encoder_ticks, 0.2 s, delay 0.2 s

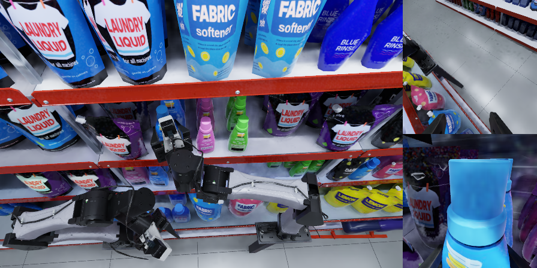R joints 79 95 95 3 59 -3, 229 103 452, 94 33 1, 33 -94 0, 60. L joints -84 45 63 -65 29 43, -56 103 278, -42 -64 -65, -72 67 -20, 49. Camera -136 -3 969, 54 1 -84, -3 -100 -3
2944,3129,3134,2079,2724,2017,60,1089,2558,2763,1310,2380,2534,49

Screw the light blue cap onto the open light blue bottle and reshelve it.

2939,3111,3114,2070,2711,2012,20,1089,2558,2763,1310,2380,2534,49
